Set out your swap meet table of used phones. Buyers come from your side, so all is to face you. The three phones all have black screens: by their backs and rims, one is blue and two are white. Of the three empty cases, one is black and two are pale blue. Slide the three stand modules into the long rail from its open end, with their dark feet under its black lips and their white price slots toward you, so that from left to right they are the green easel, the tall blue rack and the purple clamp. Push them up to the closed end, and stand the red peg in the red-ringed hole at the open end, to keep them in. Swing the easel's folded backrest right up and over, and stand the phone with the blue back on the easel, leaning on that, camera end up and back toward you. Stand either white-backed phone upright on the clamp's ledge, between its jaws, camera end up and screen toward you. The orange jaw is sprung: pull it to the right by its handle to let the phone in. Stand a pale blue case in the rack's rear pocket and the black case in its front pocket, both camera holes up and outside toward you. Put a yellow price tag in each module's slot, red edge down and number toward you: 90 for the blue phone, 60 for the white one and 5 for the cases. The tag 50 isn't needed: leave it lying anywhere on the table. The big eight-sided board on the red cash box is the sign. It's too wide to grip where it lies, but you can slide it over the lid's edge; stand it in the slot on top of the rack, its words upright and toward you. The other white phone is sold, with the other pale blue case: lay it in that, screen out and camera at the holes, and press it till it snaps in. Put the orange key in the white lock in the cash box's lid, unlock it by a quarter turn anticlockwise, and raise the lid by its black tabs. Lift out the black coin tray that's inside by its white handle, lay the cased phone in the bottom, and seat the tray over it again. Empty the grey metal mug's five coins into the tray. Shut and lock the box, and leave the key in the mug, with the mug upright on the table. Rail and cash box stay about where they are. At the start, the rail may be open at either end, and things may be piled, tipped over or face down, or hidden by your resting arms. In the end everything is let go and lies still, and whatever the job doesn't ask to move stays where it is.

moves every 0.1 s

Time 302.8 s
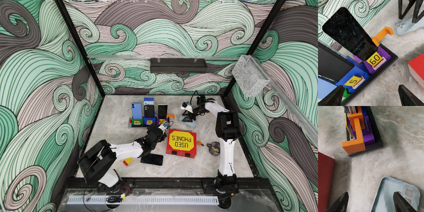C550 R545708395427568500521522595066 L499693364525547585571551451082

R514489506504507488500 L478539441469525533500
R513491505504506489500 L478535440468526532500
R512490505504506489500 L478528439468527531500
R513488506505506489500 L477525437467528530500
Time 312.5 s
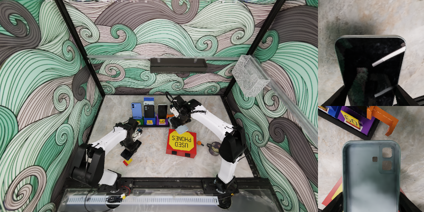C550 R527686365491597520590499544074 L452712335499600498587500451071

R446496474511540501490 L462491513504459499490
R444499474513540504490 L465490513504463499490
R439505477515537507490 L472489513504470499490
R433508482517534510490 L477488514505475500490
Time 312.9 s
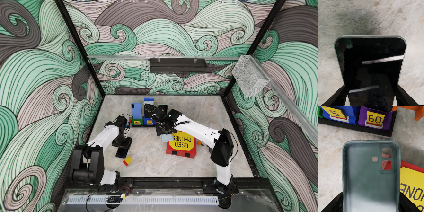C550 R506688353498595531599497516074 L440711338499600498599501485071

R434525493515526511490 L484489512504483500490
R438540502512519511490 L489491510503488500490
R455550515508511508490 L493493507503492499490
R468553525506506506490 L496493505503495499490
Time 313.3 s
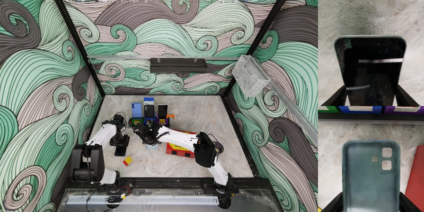C550 R487705348498593537600501503074 L437711340498600499600502496071

R480543525506504504490 L498493505503497499490
R486534522506503503490 L499493505503498499490
R492524516505502502490 L499493505503498499490
R496519513505502502490 L499493505503498499490
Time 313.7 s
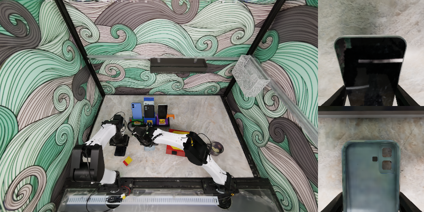C550 R483718352497593538600502502074 L437710340498600499600502497071

R502516509504502500490 L499493504503498499490
R507517507503502498490 L500495503503499499490
R508513507503502498490 L500496501
R507509507503502498490 L501496501
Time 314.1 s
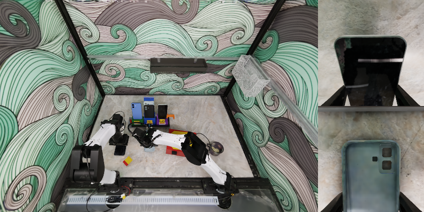C550 R483722352498593538600502502074 L436709341499600501600501499071

R506503507503502499490 L501497501
R505501508503502500490
R505501508503502499490
R505501507503502499490
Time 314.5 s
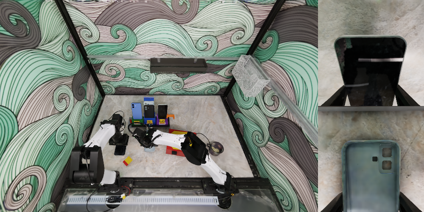C550 R483722352498592538600502501074 L437709341499600502600501499071

R505501506503502499490
R504501504
R502500502
hold
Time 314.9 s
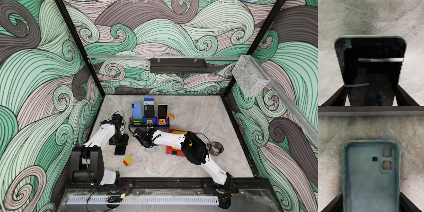C550 R484723354499592540600500500074 L437709341499600502600501499071

hold
hold
hold
R499499500500499500514
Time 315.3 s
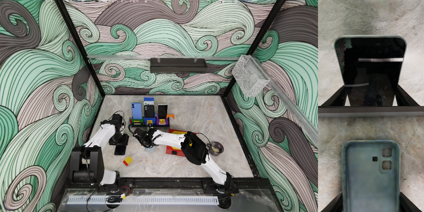C550 R484723354500592540600500500074 L437709341499600502600501499071

R499499500500499500512
R500499500500499500511
hold
hold
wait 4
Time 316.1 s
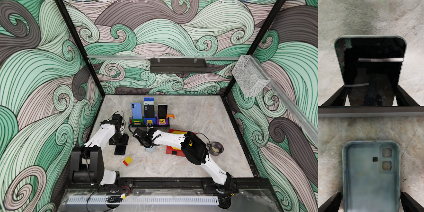C550 R484723354500591540600500500086 L437709341499600502600501499071

hold
hold
hold
R504486492498500498500
R509473485497500496500
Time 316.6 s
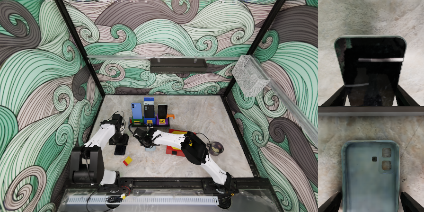C550 R485723353501592540600499501086 L437709341499600502600501499071

R520457492496501496500 L501501500500499500490
R527443502496502497500 L502501500500497500490
R532428515498503500500 L515502504500495500490
R536422525498504502500 L528503507499494500490
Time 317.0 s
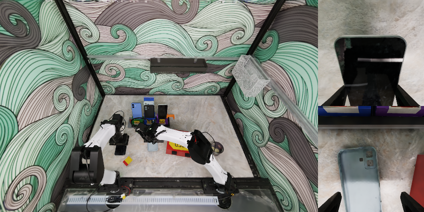C550 R493709356506592538600495498086 L439709341499600502600501501071

R541425528499504504500 L545505511499494500490
R543431525500503506500 L555508514498493500490
R550449518501502507483 L563510515497493501490
R554463514502502508483 L568510516497493501490
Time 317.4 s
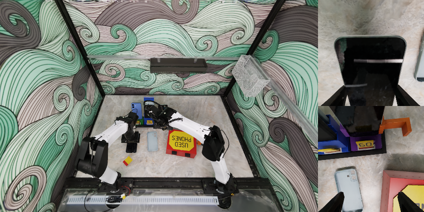C550 R510690367504591540599500490074 L457709346500600501600500499071

R559486504501502506476 L565508516498494501490
R556500502500502505485 L559508515499495501490
R547510497499501504482 L547507512498496502490
R539512495499500504490 L539507509498497502490
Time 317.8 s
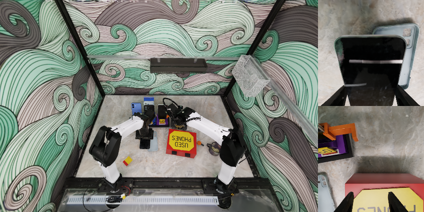C550 R533692367508592538599498483047 L478710352501600503600499499071

R526509494499500503490 L527506506498498502490
R518506493499500503495 L519506502498499502490
R504500497500499504500 L508507498497499503490
R497498498500499504500 L502508496497499503490
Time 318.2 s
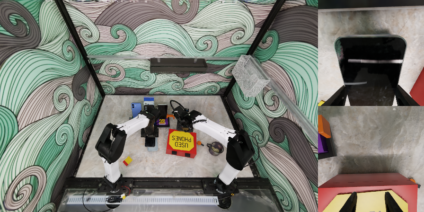C550 R542695365511593536598496482041 L485709355502600505600498499071

R493495500500498505500 L499508494496499503490
R492494500500499505500 L498508494496499503490
R493494499500499504500 L498508494497499503490
R493494499500499504500 L499508495497499503490
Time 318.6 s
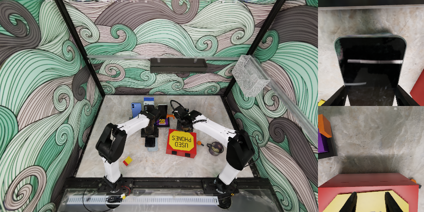C550 R541695365509593536598497482041 L484710354501600504600499499071

R494494500501499504500 L499507496497499503490
R495494500501499503500 L499506496498500502490
R496495501 L499502498
R497498501
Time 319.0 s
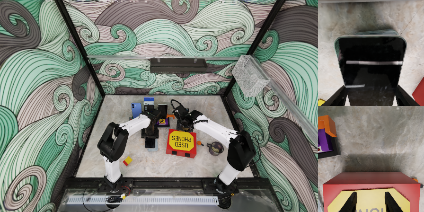C550 R540694364507593536599500483041 L484711353500600501600500500071

R498499501
R498499501
R499499501
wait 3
L504504501501496500490
L508508501501492500490
L509509502501492500490
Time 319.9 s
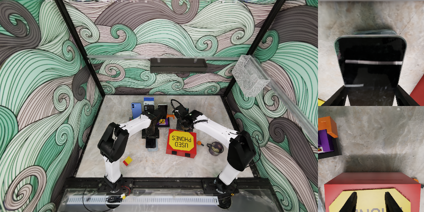C550 R540694365506593536599500483041 L486712353500600502600500503071

L507512502501493500490
L505514502500495501490
L504515502500496501490
L503515501500497501490
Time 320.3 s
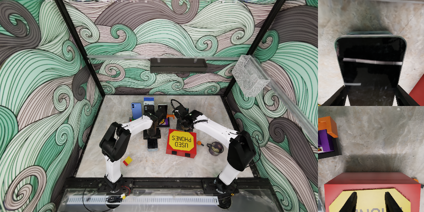C550 R540694365506593536599500483041 L488714353500600502600500507071

L500515500
L497515498499499502490
L496514498
L497512499
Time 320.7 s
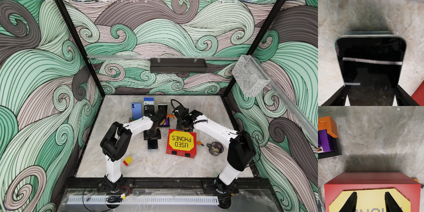C550 R540694365506593536599500483041 L488715353500600503600500508071

L497510499
L498509499
L497509499
L497509499
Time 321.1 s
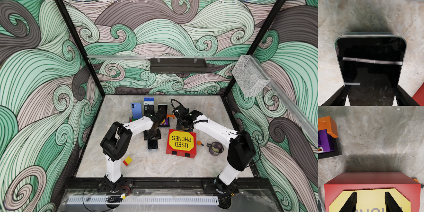C550 R540694365506593536599500483041 L488716353499600502600500508071

L498508498
L498505499
hold
hold
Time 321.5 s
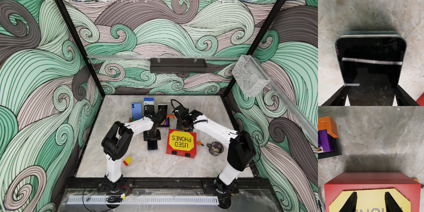C550 R540694365506593536599500483041 L487718353498600502600502508071

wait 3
L500502500
L499504500499500500490
L499506500
L499508500498499499490
L500506499
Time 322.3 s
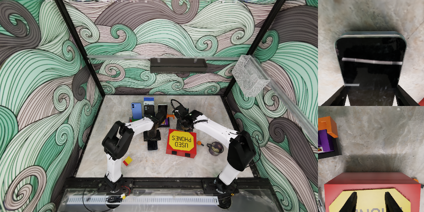C550 R540694365506593536599500483041 L487720353498600501600502508071

L501503499
hold
hold
L501501499499500499514
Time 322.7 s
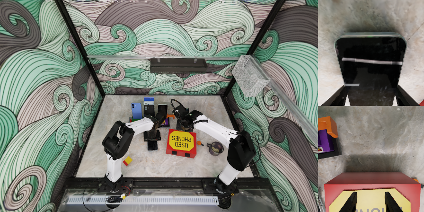C550 R540694365506593536599500483041 L487720353498600501600502508071

L501501499499500499512
L501501499499500499511
hold
hold
